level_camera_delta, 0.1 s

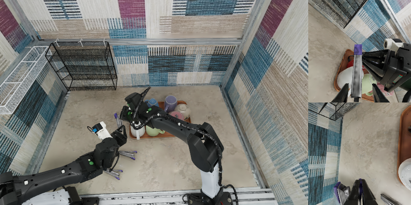R -174 696 486, -66 63 41, 71 69 9, 6. L -172 691 404, 15 27 95, 71 -69 8, 40. Camera 883, -1 77 64, 100 2 0

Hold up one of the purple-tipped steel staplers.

R500498501500500500494 L498503502500498500460
